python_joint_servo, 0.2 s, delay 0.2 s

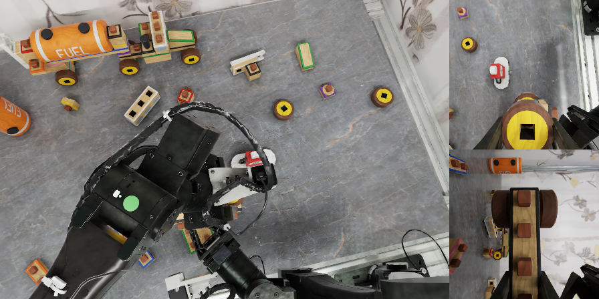R joints 78 102 30 73 47 -91, 203 57 173, 86 52 0, 0 0 100, 31. L joints -46 97 94 -64 22 45, 232 -14 221, -1 -50 -86, -100 6 -3, 51. Camera 162 7 759, 26 -6 -96, -22 -98 0
right.servo_j([1.357, 1.778, 0.522, 1.271, 0.817, -1.586])
right.gripper.move(0.031)
left.servo_j([-0.799, 1.702, 1.644, -1.124, 0.377, 0.779])
left.gripper.move(0.051)

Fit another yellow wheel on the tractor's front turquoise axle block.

right.servo_j([1.357, 1.777, 0.520, 1.271, 0.814, -1.586])
right.gripper.move(0.000)
left.servo_j([-0.800, 1.711, 1.634, -1.122, 0.371, 0.781])
left.gripper.move(0.010)
